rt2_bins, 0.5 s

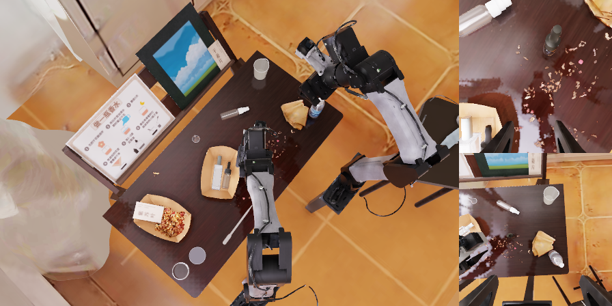R 273 -278 303, 47 -2 -88, -3 -100 1, 92. L 286 -76 70, 24 -35 -90, -85 -53 -2, 46. Camera 128 215 1230, 18 -20 -96, -75 -67 0

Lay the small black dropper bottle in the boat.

0 128 128 128 128 128 128 0 127 117 120 111 117 127 125
